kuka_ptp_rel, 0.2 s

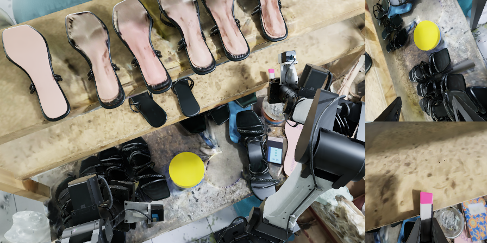R joints -45 110 47 19 -23 -18, 358 -446 273, 74 -19 -64, -29 -96 -4, 15. L joints -9 66 24 -25 26 106, 208 73 289, 28 -49 -82, -79 37 -49, 68. Camera 60 4 1056, 35 -16 -92, -41 -91 0

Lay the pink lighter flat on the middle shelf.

R: PTP_REL {A1 2.46, A2 3.50, A3 5.04, A4 -0.59, A5 1.03, A6 0.28}
R: GRIP(11.8)
L: GRIP(69.5)
